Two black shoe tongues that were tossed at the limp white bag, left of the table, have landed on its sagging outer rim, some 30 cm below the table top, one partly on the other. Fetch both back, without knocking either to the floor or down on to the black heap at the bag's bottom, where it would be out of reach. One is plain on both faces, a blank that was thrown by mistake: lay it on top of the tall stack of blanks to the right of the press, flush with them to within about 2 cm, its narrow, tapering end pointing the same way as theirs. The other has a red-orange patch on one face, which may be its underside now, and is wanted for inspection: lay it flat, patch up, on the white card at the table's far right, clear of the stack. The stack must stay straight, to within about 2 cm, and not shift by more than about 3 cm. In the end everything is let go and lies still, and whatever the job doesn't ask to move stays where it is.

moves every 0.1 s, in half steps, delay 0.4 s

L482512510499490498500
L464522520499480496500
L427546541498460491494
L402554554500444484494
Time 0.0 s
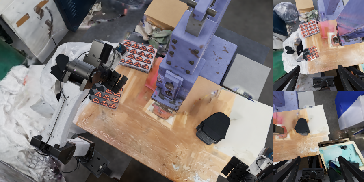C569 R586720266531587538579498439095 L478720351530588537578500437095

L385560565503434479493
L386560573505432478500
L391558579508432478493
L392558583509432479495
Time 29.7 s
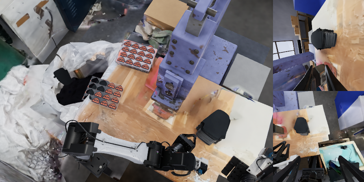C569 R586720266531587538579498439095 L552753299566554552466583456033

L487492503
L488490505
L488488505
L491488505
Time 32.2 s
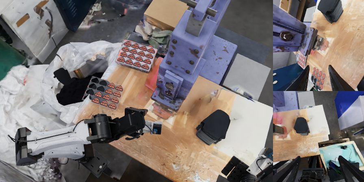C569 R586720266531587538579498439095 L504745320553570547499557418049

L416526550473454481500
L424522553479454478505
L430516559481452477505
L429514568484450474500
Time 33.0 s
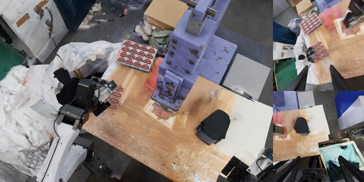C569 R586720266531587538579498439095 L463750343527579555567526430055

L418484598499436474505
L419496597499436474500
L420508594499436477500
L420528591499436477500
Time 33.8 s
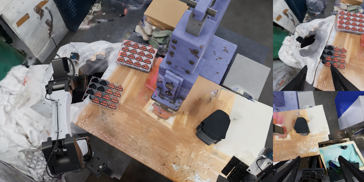C569 R586720266531587538579498439095 L435760366509585551599496489059

L423594586512438487500
L428616579514440488500
L431636571514442488500
L436654567517444489500
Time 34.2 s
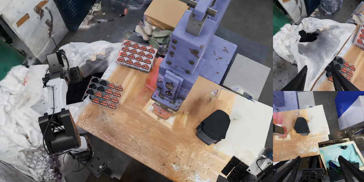C569 R586720266531587538579498439095 L422774378501587548595485526059

L437658568519444492500
L437660571523446493500
L437660571525446495500
L435650575527448498500
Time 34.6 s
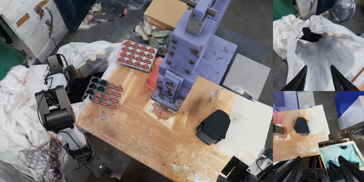C569 R586720266531587538579498439095 L414794385495588548584478550059

L433642582530450501500
L440632574531458503500
L446630564527464504500
L456628547524472506500
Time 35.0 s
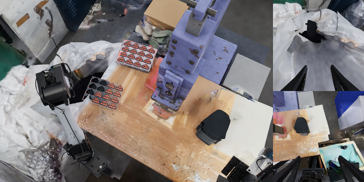C569 R586720266531587538579498439095 L408825390489588546566472570059

L464626538521480509500
L471616527517486511500
L476608521515490511500
L479582515511492509500
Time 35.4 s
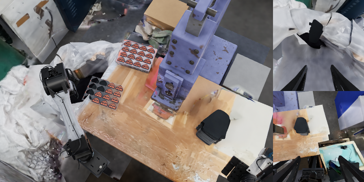C569 R586720266531587538579498439095 L400852399480583552549462579059

L481560511508494509500
L484538506504496507500
L487528503502498506500
L491524495
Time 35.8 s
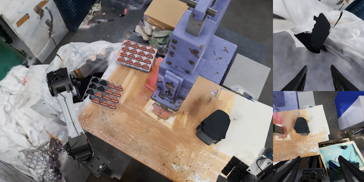C569 R586720266531587538579498439095 L398869403476579556545458579059

L495522488
L498524486
L500522487
L500522487
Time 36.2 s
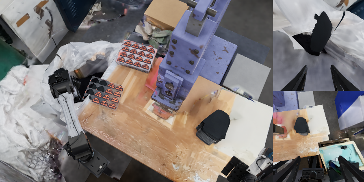C569 R586720266531587538579498439095 L396873406474576559545456578059

L500522487
L500520487
L499512490
hold
L497494505
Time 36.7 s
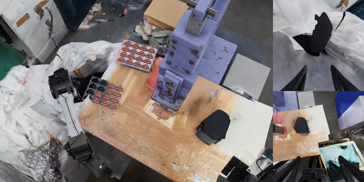C569 R586720266531587538579498439095 L395874405473576559544456578059

L497494505
L500496503
hold
hold
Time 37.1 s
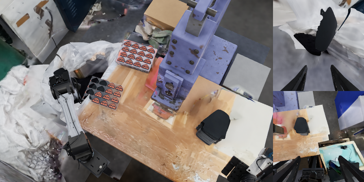C569 R586720266531587538579498439095 L396876403473577557544457579059

L500500506500500500505
L498504507500500500505
L493510514500500500505
L492522512
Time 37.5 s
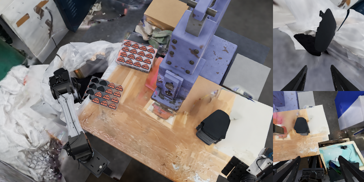C569 R586720266531587538579498439095 L395876404472577558545457579059

L492534506
L494540500492500496500
L496540498492500496500
L496536498492500496500
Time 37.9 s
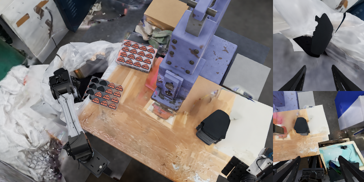C569 R586720266531587538579498439095 L394874407471575560545455577065

L497530500492500496500
L499528498492500496500
L497526497492500496500
L497526497492500496500
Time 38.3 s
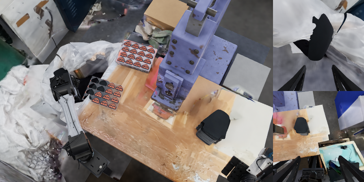C569 R586720266531587538579498439095 L392878411471574561546455577066

L498528494492500496500
L499528496492500496500
L499528496492500496500
L497528497493500495500
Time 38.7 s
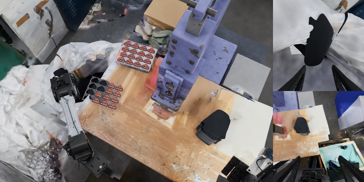C569 R586720266531587538579498439095 L391879414471574561546455577066

L499524496493500495500
L501522492493500495500
L504520489493500495486
L505520488493500495486
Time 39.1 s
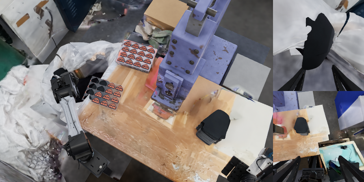C569 R586720266531587538579498439095 L389881416470574560546456577066

L507520486493500495472
L507518486493500495480
L505516488493500495469
L507516489495500497479
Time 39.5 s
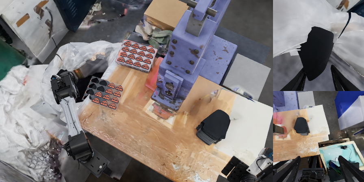C569 R586720266531587538579498439095 L389881417470574560546456577057

L505512491496500495477
L504508492497500497487
L502498496499500498492
L502490496499500498492
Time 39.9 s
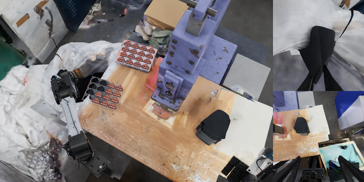C569 R586720266531587538579498439095 L389882416471575559545457578018

L499476498499500498492
L497462503
L489428517
L478392536508500501492
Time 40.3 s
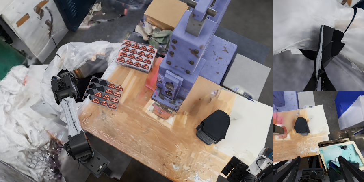C569 R586720266531587538579498439095 L389883416471576558545458578009

L472364550513500503492
L471354556514500504492
L479358549511502504492
L484368540510502502492
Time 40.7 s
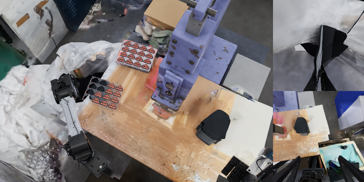C569 R586720266531587538579498439095 L391885410473580553544461581009

L488384529506502500492
L488396523
L491422521
L494444518
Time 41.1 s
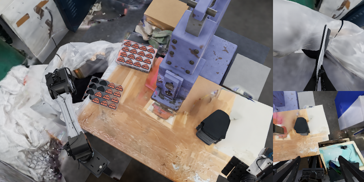C569 R586720266531587538579498439095 L387868415471578555544459580009

L497462515506504500492
L500468513
L499466514506504500492
L497464518506502500492
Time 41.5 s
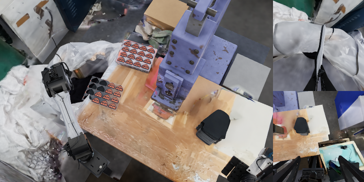C569 R586720266531587538579498439095 L386857416471578556543459580009

L494466521507502502492
L494476515
L498494504
L502504499
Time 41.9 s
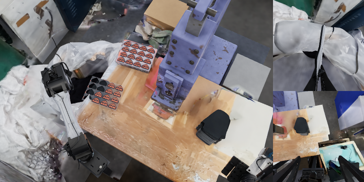C569 R586720266531587538579498439095 L386856416472578555544459580009

L500506497
L500506497
L500506497
L500506497
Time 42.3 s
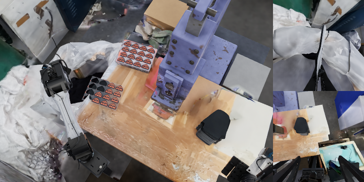C569 R586720266531587538579498439095 L385852419472576558545457578009

L502506499
L500506497
L500506497
L502506496
L502506496
L502508496
L508480491
L514452486497500497493
L524396482496502493493
L524334501504502492493
L527296511508502491493
L532294504508502488493
L544322478500500482493
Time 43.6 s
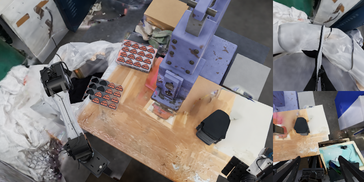C569 R586720266531587538579498439095 L388853414474579555544459580009

L559350455492498478493
L569366439487496472493
L575366431484494469493
L579366423484490466493
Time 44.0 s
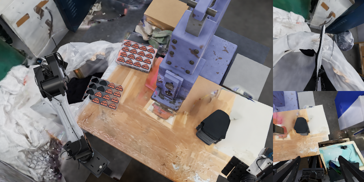C569 R586720266531587538579498439095 L389821414476577559545454577009

L580368415482488463493
L584374404481486461493
L587380398478484458493
R494508515505496503500 L591388394477488457493
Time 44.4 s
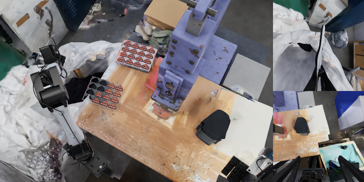C569 R586720266531587538579498439095 L396797408482579558539451578009

R490516529511494507500 L596388396475490455493
R476532562522486513493 L604396394474498457493
R464540591531480518493 L613402392473502455493
R448542606541474523490 L625420382469510453493
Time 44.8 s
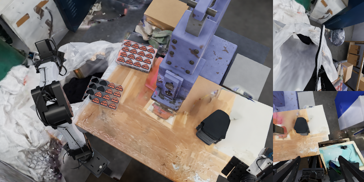C569 R586720266531587538579498439095 L405774396490583554527450582009

R442536611546472527493 L634430377466516450493
R431532608547472528491 L643444369463524450493
R423526604549470530494 L652452367462530448493
R411524596548468533491 L658460362461536447493
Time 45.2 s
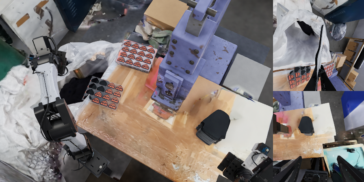C569 R583727274521587544583508445087 L418758384505588548519452586009

R406522587550466534494 L660462360462540448493
R397520573547464537491 L658464359460540453493
R390518561545462538494 L657470355460542455493
R384512545543460539491 L653478350455540462492
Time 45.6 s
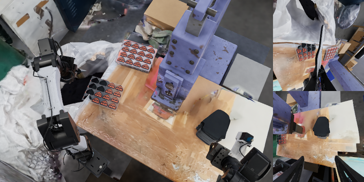C569 R572738287500580560586530459076 L437750368529590533520460590009

R379510534542460541494 L648480349455538468493
R378506516538458542491 L642482352451534476492
R376504505538456542494 L636484354450530482493
R387498490532458538493 L631488358447528490493
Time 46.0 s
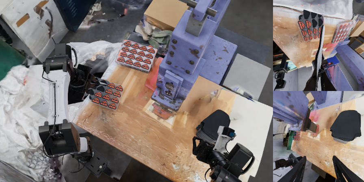C569 R554748297471565570582555483064 L463746349554584508536469588009

R398494481530462535495 L627490362445526494492
R425484485526470528500 L614490378451520497492
R444480487522476520500 L601492394453516500493
R468476496517484514500 L573496423460508502492
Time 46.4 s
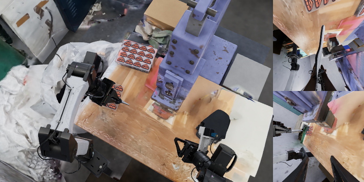C569 R538755297448550569571570502055 L483746332559579482553478582009

R479478497512490508500 L552496443467502504492
R486482496509492505500 L527492467475496505493
R488488495507494505500 L510492478480494504493
R488490495505494503500 L503492482483496504493
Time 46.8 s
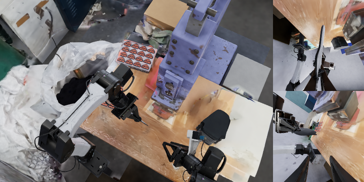C569 R527756295434537565560578516052 L502746313555572458568490572009

R491492495505494503500 L500494482484496506492
R492492496503496503500 L499494480484498506493
R495496497 L497494481484498506493
R496498498 L497494481487498506493
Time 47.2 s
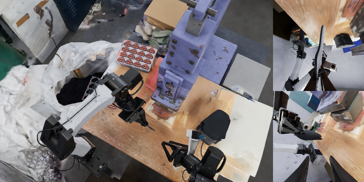C569 R526755295432534565559578520052 L507746310555569454569494572009

L496494485491500505493
L497494490494500502492
L496496495
hold
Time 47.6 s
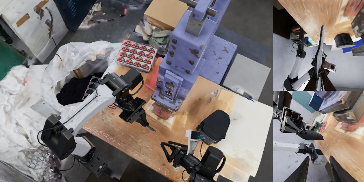C569 R525754295431532565557579522052 L507746310555568452568497573009

hold
hold
L501498504
hold
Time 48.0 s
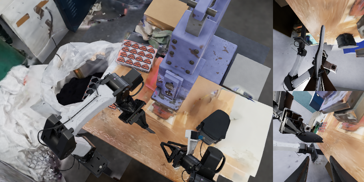C569 R525753295431532564557579522052 L507745308554567449568501573009

hold
hold
hold
R500502503512496490500
R497502505527492480500
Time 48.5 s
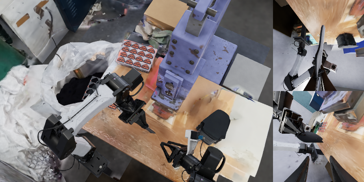C569 R525753295431532564557579522052 L507745308554567449568501573009

R492502512550484463494
R489498517568478448494
R491492523583474438494
R492490528591474431500
R493492529590476432495
R490496532585476436500
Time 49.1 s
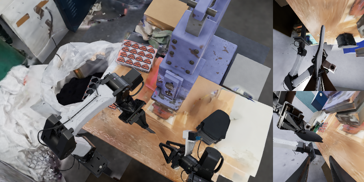C569 R523755295430531564562571534048 L507745308554567449568501573009

R486498536570482446495
R481502540556488455500
R476504543540494469495
R475508547524500479500
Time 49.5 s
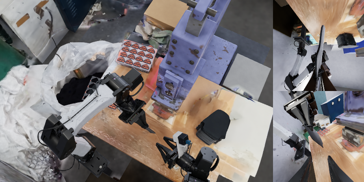C569 R520754297428525565570532564042 L507745308554567449568501573009

R484508543515506487500
R491504536511508491500
R505498527508510494480
R510500521503508497480
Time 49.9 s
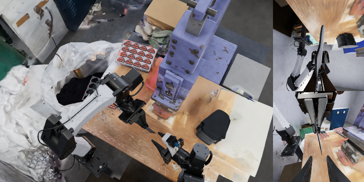C569 R515755302426522563565502576037 L507745308554567449568501573009

R509502516502508499474
R507502515500506500484
R507502512499506498492
R506504510499506498492
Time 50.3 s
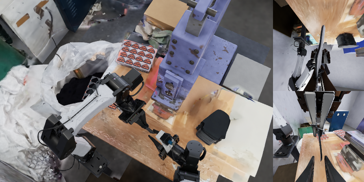C569 R512756305427522564565495576022 L507745308554567449568501573009

R505502509499504498492
R505502509
R505502506
R504502505
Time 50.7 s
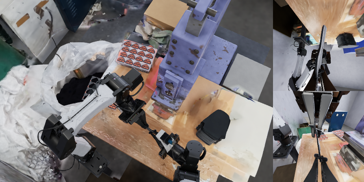C569 R512755306427522565566495575009 L507745308554567449568500573009

hold
hold
hold
hold
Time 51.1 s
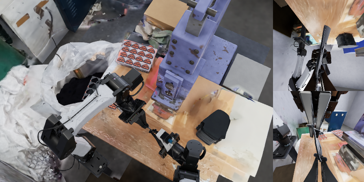C569 R513756307428522566567494574009 L507745308554567449568500573009

hold
hold
hold
hold
hold
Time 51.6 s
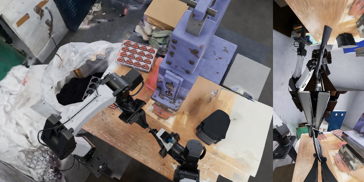C569 R513756307429522566567494574009 L507745308554567449568500573009

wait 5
L499500498500500500514
L499498498500500500509
L496496501500500500520
L494492505500500500512
L488486510500500500518
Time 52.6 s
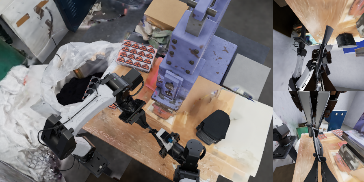C569 R513756307429523566567495574009 L507745308554567449568500573009

R500496500 L484480516500500500511
L488488510498500501506
L491496502
L493502498
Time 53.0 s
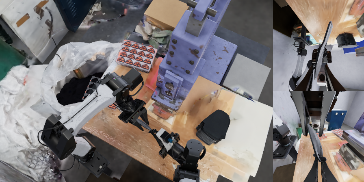C569 R513756307429523566567496574009 L506744308554567449568500573032

L496502498
hold
hold
hold
